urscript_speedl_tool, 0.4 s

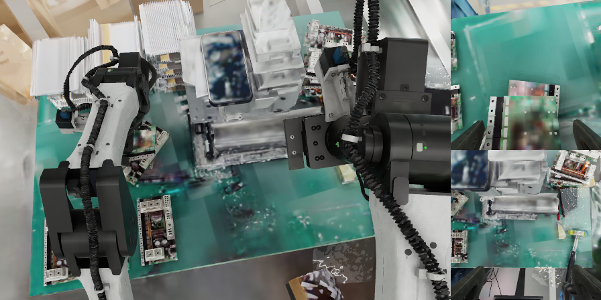R 143 484 240, -10 87 49, 99 1 17, 94. L -260 724 338, -52 86 -3, -5 0 100, 93. Camera 802, 0 91 41, 100 0 0

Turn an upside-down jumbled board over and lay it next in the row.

speedl(in_tool([0.000, 0.000, 0.000, 0.00, 0.00, 0.00]), a=5) # right
rq_move(0) # right
speedl(in_tool([0.000, 0.000, 0.000, 0.00, 0.00, 0.00]), a=5) # left
rq_move(1) # left
